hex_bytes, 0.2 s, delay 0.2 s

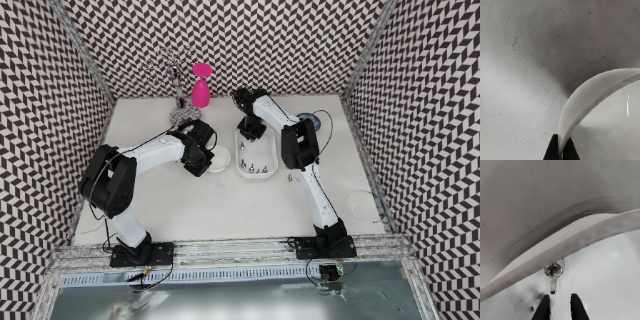R 56 851 638, 0 100 8, 87 4 -50, 20. L -123 823 478, 18 96 21, 60 -27 75, 6. Camera 891, 1 85 53, 100 -1 0

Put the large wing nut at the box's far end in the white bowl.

8037FC83A7F38007FFC7B800800800800800800FFF
